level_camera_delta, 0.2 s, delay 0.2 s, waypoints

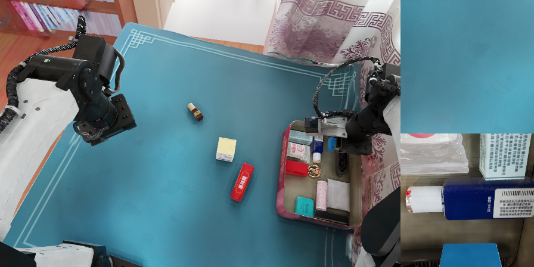R 357 637 264, 0 100 4, 21 -4 98, 31. L -186 545 259, 2 99 14, 90 -8 43, 50. Camera 699, 0 91 42, 100 0 0

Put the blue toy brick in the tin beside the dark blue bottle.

R503507504502500498493 L500500500500500500499
